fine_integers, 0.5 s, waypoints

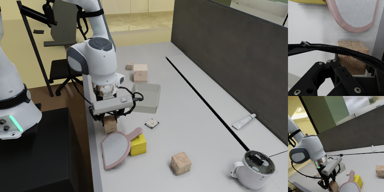R 324 -72 56, -1 3 -100, -100 -2 1, 50. Camera 283 -641 607, 25 76 -60, 95 -31 1
32363,-7216,5632,-22329,21919,424,5027

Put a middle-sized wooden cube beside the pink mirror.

32493,-8137,4574,-22244,22110,58,1037
